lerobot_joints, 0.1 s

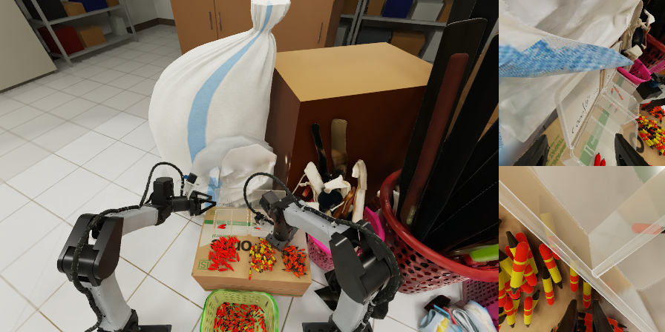R joints 30 101 70 -60 0 -16, 267 -155 19, -1 -1 -100, 72 -69 0, 15. L joints -8 108 60 15 59 1, 417 104 93, 30 -91 -29, -79 -40 46, 59. Camera -91 -52 800, 70 0 -71, -1 -100 -2
{"right_j1.pos": 30.5, "right_j2.pos": 101.1, "right_j3.pos": 70.3, "right_j4.pos": -59.9, "right_j5.pos": 0.3, "right_j6.pos": -15.5, "right_grip.pos": 16, "left_j1.pos": -8.5, "left_j2.pos": 108.0, "left_j3.pos": 59.7, "left_j4.pos": 14.6, "left_j5.pos": 59.0, "left_j6.pos": 0.9, "left_grip.pos": 64}

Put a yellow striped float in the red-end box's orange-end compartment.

{"right_j1.pos": 30.4, "right_j2.pos": 102.4, "right_j3.pos": 70.4, "right_j4.pos": -59.0, "right_j5.pos": 0.4, "right_j6.pos": -15.5, "right_grip.pos": 16, "left_j1.pos": -8.5, "left_j2.pos": 108.0, "left_j3.pos": 59.7, "left_j4.pos": 14.6, "left_j5.pos": 59.0, "left_j6.pos": 0.9, "left_grip.pos": 64}
